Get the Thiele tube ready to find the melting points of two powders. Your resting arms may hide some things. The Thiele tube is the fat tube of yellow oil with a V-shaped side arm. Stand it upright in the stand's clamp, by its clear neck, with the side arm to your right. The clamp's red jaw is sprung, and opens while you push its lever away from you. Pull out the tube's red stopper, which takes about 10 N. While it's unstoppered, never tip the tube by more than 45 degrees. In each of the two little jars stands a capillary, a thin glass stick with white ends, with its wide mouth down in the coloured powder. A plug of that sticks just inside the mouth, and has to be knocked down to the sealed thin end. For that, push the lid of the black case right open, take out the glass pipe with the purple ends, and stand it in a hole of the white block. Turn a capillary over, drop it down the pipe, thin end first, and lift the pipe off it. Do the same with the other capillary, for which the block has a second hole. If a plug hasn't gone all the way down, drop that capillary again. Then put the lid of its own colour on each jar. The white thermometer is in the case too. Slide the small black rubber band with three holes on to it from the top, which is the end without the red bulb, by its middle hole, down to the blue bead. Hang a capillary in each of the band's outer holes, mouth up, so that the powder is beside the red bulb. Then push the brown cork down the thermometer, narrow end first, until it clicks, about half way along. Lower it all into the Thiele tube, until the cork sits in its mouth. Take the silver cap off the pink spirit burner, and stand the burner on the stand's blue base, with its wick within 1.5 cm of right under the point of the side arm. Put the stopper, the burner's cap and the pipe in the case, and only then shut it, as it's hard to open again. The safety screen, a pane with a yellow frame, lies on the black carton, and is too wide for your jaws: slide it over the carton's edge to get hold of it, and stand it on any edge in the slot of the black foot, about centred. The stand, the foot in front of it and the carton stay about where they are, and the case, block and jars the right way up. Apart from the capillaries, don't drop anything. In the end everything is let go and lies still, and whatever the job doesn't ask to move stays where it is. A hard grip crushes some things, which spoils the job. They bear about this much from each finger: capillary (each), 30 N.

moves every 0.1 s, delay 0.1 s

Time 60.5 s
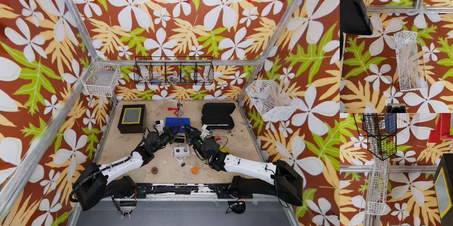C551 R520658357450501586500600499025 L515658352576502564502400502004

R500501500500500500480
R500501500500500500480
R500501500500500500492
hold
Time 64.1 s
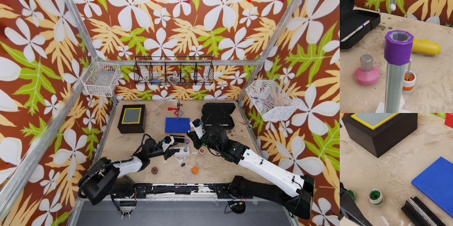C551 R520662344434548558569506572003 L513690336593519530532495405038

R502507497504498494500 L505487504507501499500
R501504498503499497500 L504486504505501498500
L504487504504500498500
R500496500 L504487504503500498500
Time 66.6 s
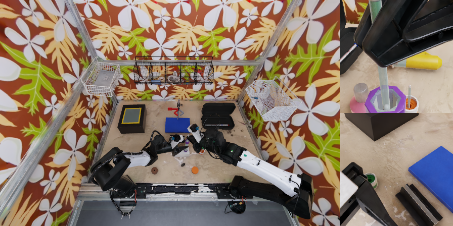C551 R520667344436550558567500574003 L526687339595515526526502404038

L500507503
R500502500 L500508502497499500500
R501502500 L500509501497500501500
L500509501497500501500
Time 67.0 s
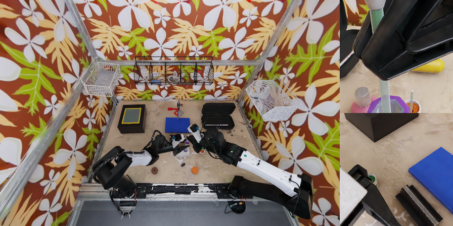C551 R520668344436549558567500574003 L527687340595515527527502404038

R501501500500500500517 L499506500
R500500501500500500517 L499504499
R500500500500500500510 L499503499
L499503499
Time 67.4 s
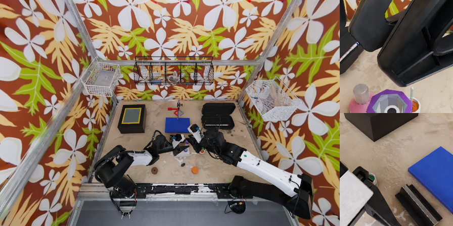C551 R520668344436549559567500574020 L527688340595515527527501404038

L499502499
L500502499
L500502499
L500502499
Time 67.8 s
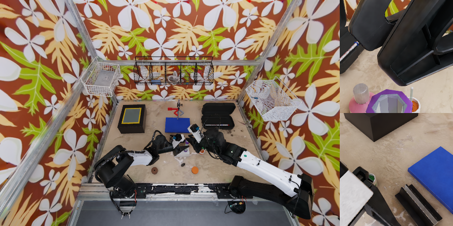C551 R520668344436549559567500574020 L527688340595516527527501404038

L499502499
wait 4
R509491493 L500501499500500500473
R517482485 L500500499500500500473
R526485482498502498500 L500500500500500500485
R529492482496503497500 L500500500500500500492
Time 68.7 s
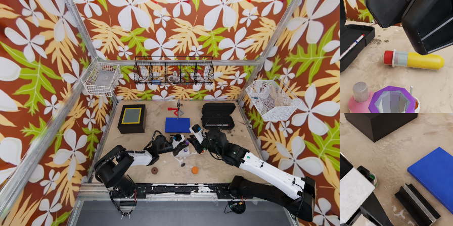C551 R524664341435548559567500574020 L527688340595516527527500404019

R535520489491507492500 L500500500500500500492
R540544493487510488500 L500500500500500500492
R548566494483514485500
R553580493480515483500
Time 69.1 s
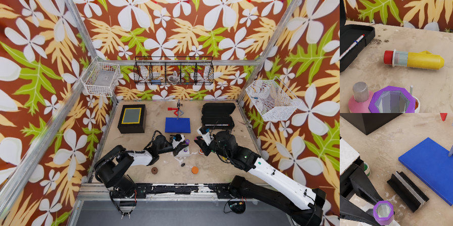C551 R534670339443555561573500569020 L527688340595516527527500404019

R552575493481515484500
R549566494483514486500
R537549493487511490500
R529539493489508492500
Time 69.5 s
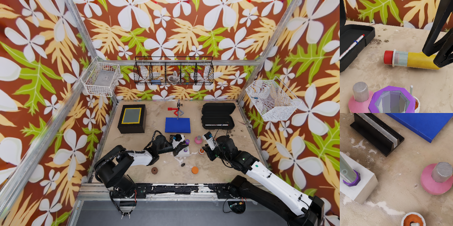C551 R550692339461572558583500556020 L527688340595516527527500404019

R516524493493504495500
R509514495495502496500
R504508495497500497500
R504506495497500497500
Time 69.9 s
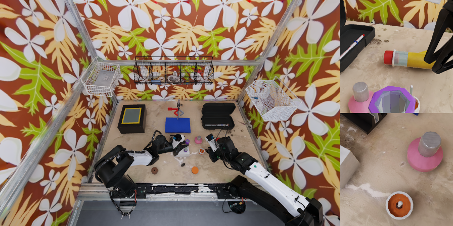C551 R554696338465575557585500553020 L527688340595516527527500404019

R503506495497500497500
R503506495497500498500
R503506496497500498500
R503504497
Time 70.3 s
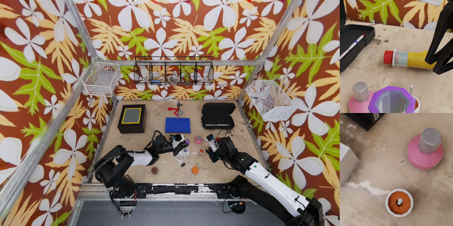C551 R554697338466576556585500553020 L527688340595516527527500404019

R501503498
R500502499
hold
hold
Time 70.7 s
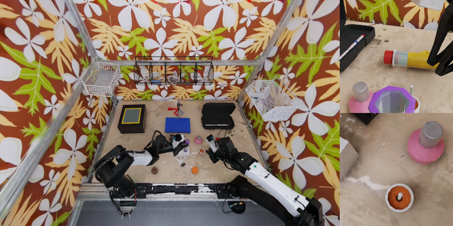C551 R554698337467577554585500553020 L527688340595516527527500404019

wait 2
R496509508 L500494499501500499490
R493519515 L500488498503500497490
R490523519 L499481498504500496490
R489522521503501501500 L498475498505500495490
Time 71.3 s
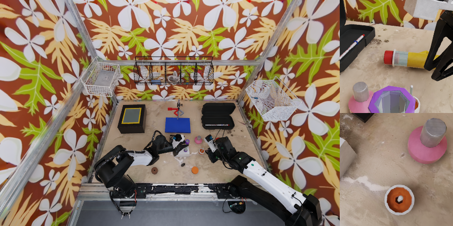C551 R554705339469580551585499553020 L526688340595516527527501404019

R487514522506501503500 L498465498506500495490
R485507524507501504500 L498460498505500495490
R489502519506501504500 L499456499504500497490
R492497514506501503500 L501453501503500498490
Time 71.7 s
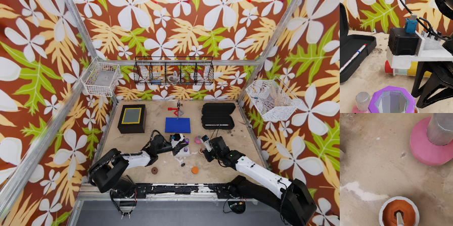C551 R551711343469580551585499553020 L525680339595511528528503404019

R496494510506501503500 L502455502
R497495507504501502500 L501461501
R499497505503501502500 L500476501
R499497504 L500486500
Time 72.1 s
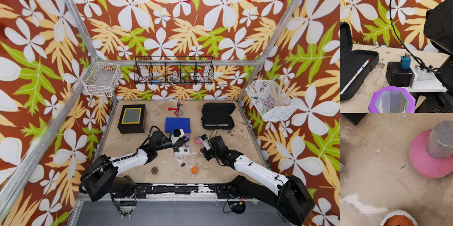C551 R550710345468578554585499552020 L526670339595510528528504404019

R499498503 L500490500
R499498502 L501488500
L501485501502500498490
L501483501503500497490
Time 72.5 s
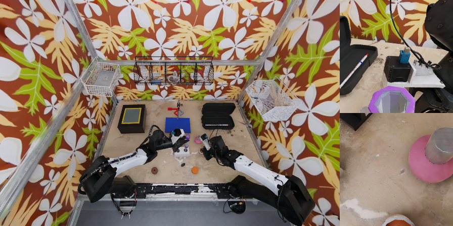C551 R550709345467577555585499552020 L526671339595513528528503404019

L501484501503500497490
L500487500502500497490
L500492500
L500497500
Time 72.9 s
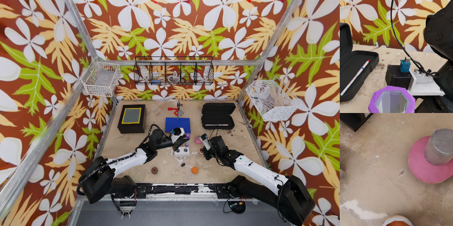C551 R550709345467577555585499552020 L526667339596510528528504404019

hold
hold
hold
R500500499500500500486 L486500495500504501490
R500500499500500500486 L472500491500508503490
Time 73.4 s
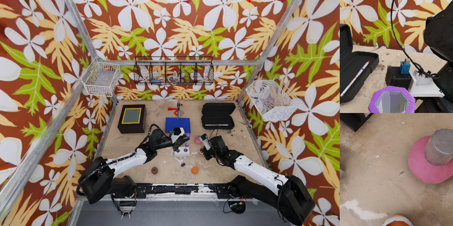C551 R550709345467577555585499552012 L526667339596510527527504404019

R501500500500500500494 L461503495498505504490
L457513500496501506490
L472535498494501508490
L486553496493502508490
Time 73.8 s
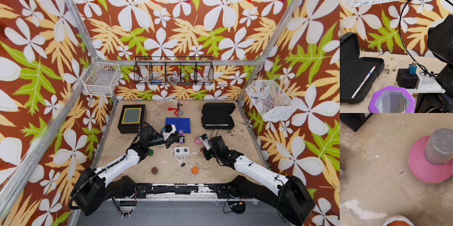C551 R550709345467577555585499552003 L513661341596507528528506404019

L496560494493503507490
L498557496495502505490
L498544498
L498533499
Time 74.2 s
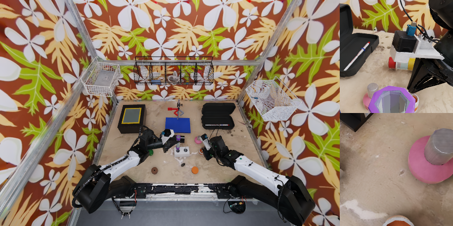C551 R550709345467577555585499552003 L513678339595516525526499403019

L499520499503501500490
L498513499
L498509498
L497511498
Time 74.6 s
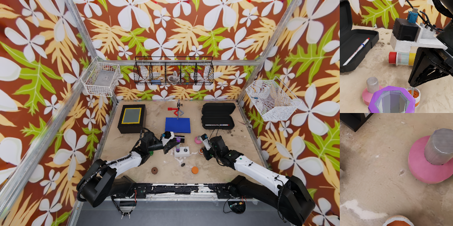C551 R550709345467577555585499552003 L513679340596513525525502403019

L497513497
L497514497
L497514498
L498509499
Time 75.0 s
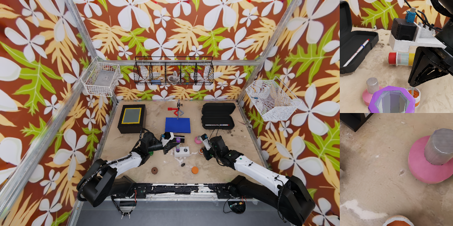C551 R550709345467577555585499552003 L512682339596514525525502403019

L499504500
hold
hold
hold
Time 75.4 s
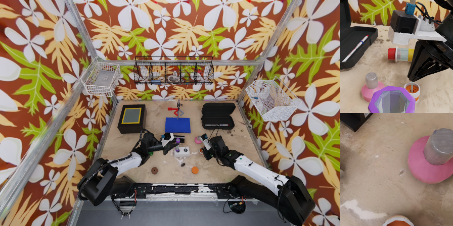C551 R550709345467577555585499552003 L512682339596515525525502403019

L502501499
L504502499
L504501499
L503501499
L502500500
L502500500
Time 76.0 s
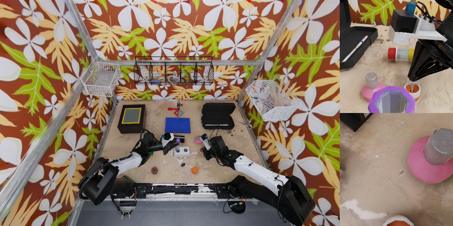C551 R550709345467577555585499552003 L512683339596515525525502403019

L502500500
L502500500
hold
hold
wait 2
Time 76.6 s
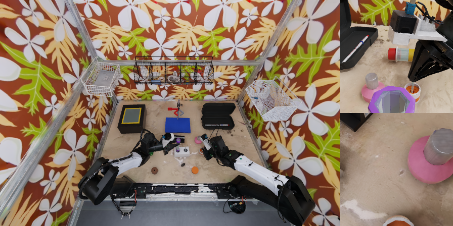C551 R550709345467577555585499552003 L513683339596515525525503403019

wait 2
L501500499
L501500498
L501500498
hold
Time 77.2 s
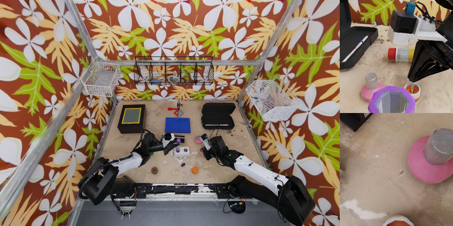C551 R550709345467577555585499552003 L513683339596515525525502403019

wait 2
L500503500499500500490
L500506500498500501490
L501509501
L501510501497500502490
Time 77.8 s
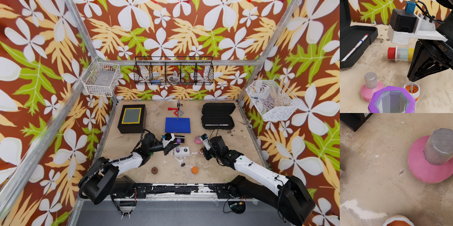C551 R550709345467577555585499552003 L513684339595516525525501403019

L501511501497500502490
L501510501497500502490
L500509500497500502490
L500508500497500502490
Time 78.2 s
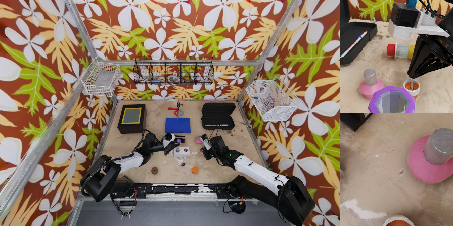C551 R550709345467577555585499552003 L514686339595517525525500403019

L500506499
L499506500
L499506499
L499506499
L499505499
L499505499
L499505499
L500504499
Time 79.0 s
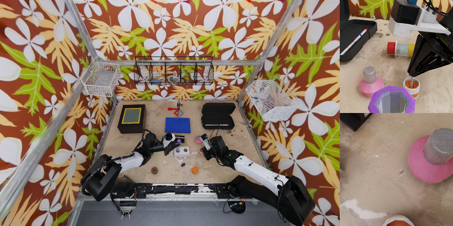C551 R550709345467577555585499552003 L514687339595518525525499403019

L500503499
hold
hold
hold
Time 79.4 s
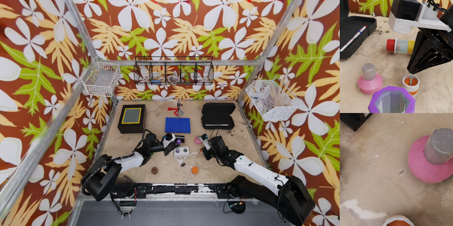C551 R550709345467577555585499552003 L513687339595519525526498403019

hold
R499496500 L500500500500501499522
R498491500502500501500 L500501501500500499522
R498485500 L501499496501503499517
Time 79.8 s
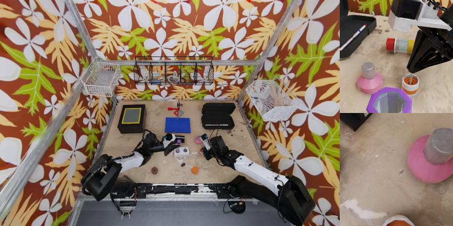C551 R550709345467577555585499552003 L514688339595520524525497403039

R498479501 L503496491503507498500
R498476502 L488492492497502497500
R498475502 L472489495491496496500
R494469498497501505500 L463485499482487491500
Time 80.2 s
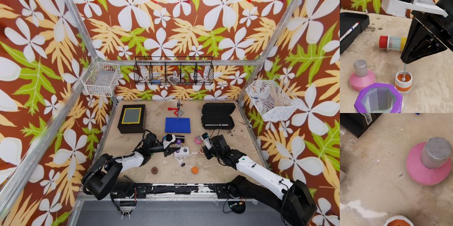C551 R550703345467576556585499552003 L511689337595520522524493403040

R490462494494501510500 L463480501476480485500
R482456494488505520500 L468478500472475477496
R475455493484509529500 L469475503470470471500
R472453498479514539500 L472465509472466464491
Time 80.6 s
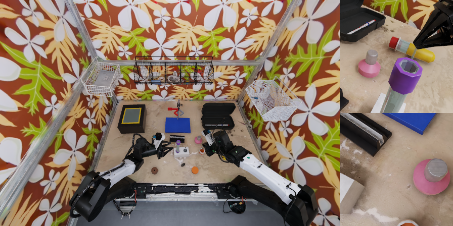C551 R546690346458573554586513549003 L500685335591514538540464416037

R469449502477518546500 L474457513474463460493
R467444509477521551500 L480455514473464457500
R464440513478522554500 L481456515471464456500
R463437519481523556500 L488461516468467456494
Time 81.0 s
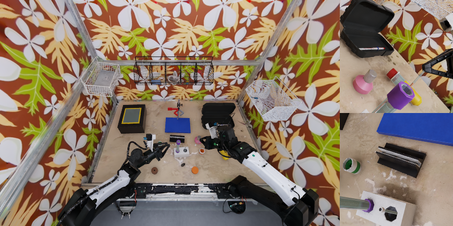C551 R540677347440561552579557524003 L498674334580498561542429443030

R464434524485524557500 L492466517466469457494
R462438524490521557500 L502463521468473460500
R460445521494517556500 L510460523471475462500
R463465516496513549500 L514464524476478468500
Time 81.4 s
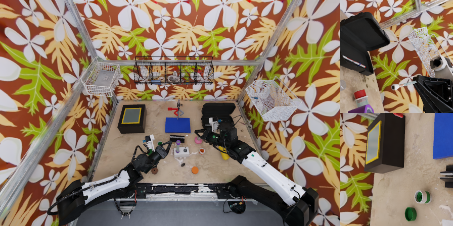C551 R531663353427534560543590501003 L503666336566498576521405479024

R467476514498511544500 L515467522479481473500
R473478509502507536500 L511471518486485480500
R478477506505504530500 L509474514490488486500
R487472504507503522500 L503484509494492492500
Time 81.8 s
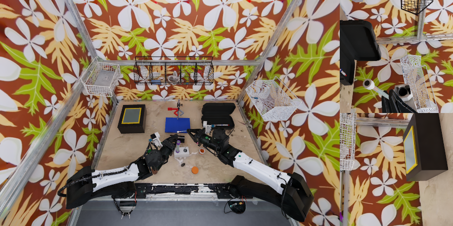C551 R522665355424515564514599493003 L511660341555502584505400499024

R494473502507502516500 L499489506497494495500
R498478501505502511500 L495491504499496496500
R498486500504501507500 L496490503500497496500
R498492499502501505500 L497488503501497496500
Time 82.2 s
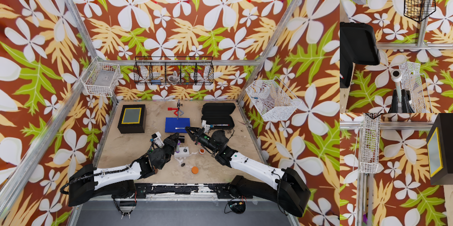C551 R521659356425504566503600497003 L511660342553505585504400503024

R497495499502500503500 L497488502502497497500
R497497499 L498488502502498497500
R498498500 L498489501502498497500
L499492500
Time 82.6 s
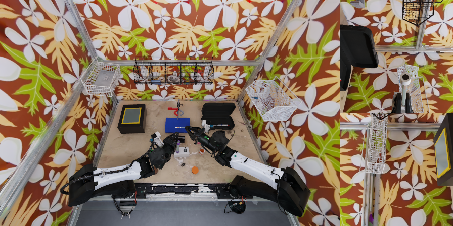C551 R520657356425501566501600499003 L510659343551504586502400503024

L499494500
L500496500
L501497500
L501498499
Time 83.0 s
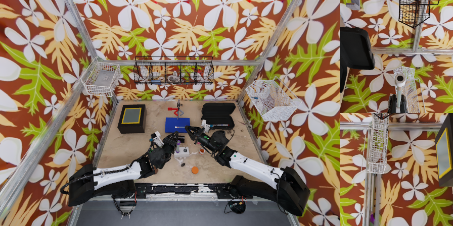C551 R520657356425501566500600499003 L510658343550502587500400502024

hold
hold
hold
hold
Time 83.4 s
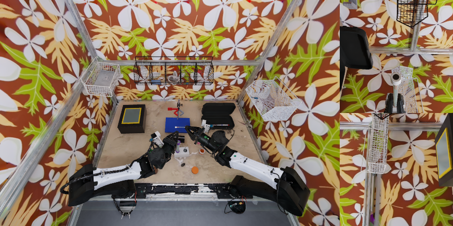C551 R520657356425501566500600499003 L510657343550501586500400502024

L503500507
L506499513
L509499517
L510501518
L510501515
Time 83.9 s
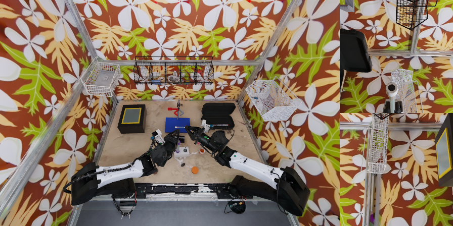C551 R520657356425501566500600499003 L512657347549502587500400502024

L510501513
L509500513
L509501513
L506501509
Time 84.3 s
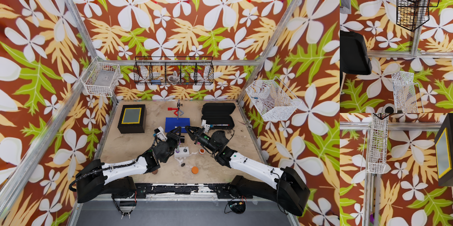C551 R520658356425501566501600499003 L515656351549502587500400502024

L504502505
L502501502
L501501502
L501502502
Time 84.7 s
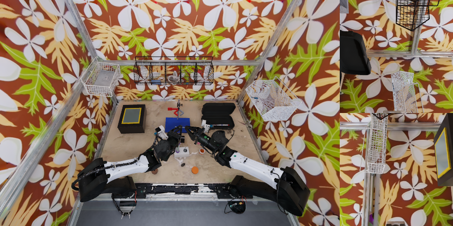C551 R520658356425501566501600499003 L516656351550502587500400502024

L501502502
L501502502
L501502501
hold
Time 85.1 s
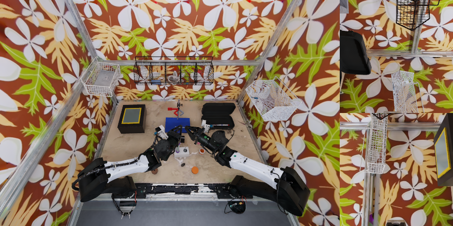C551 R520658356425501566501600499003 L516657352550502586500400502024

hold
hold
hold
L500500501500499500481
